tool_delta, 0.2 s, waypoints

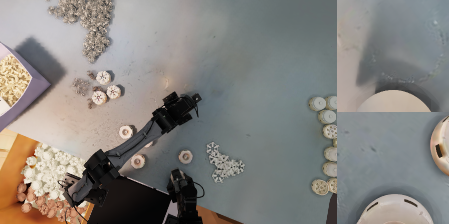R 44 876 -207, -18 86 48, 94 1 33, 63. L 55 868 121, 26 88 39, 55 19 -81, 91. Camera 897, 0 99 10, 100 0 0

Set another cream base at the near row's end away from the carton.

R498500500500500500520 L499501503500499499461
